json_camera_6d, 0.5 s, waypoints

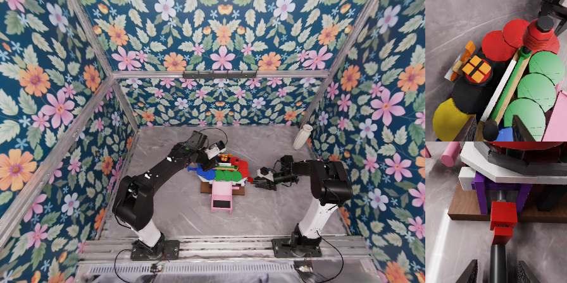R 239 221 928, -84 30 45, 7 -76 64, 39. L 13 103 848, 59 28 76, 42 70 -58, 37. Camera 883, 0 -64 -77
{"right": {"position": [0.239, 0.221, 0.928], "rotation": [-0.533, -0.571, -0.625, 0.068, -0.765, 0.641], "gripper": 0.039}, "left": {"position": [0.013, 0.103, 0.848], "rotation": [0.693, -0.658, -0.295, 0.420, 0.700, -0.577], "gripper": 0.037}}

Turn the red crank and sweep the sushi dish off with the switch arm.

{"right": {"position": [0.237, 0.222, 0.930], "rotation": [-0.530, -0.566, -0.631, 0.067, -0.770, 0.635], "gripper": 0.038}, "left": {"position": [0.009, 0.106, 0.855], "rotation": [0.690, -0.669, -0.277, 0.444, 0.693, -0.568], "gripper": 0.038}}
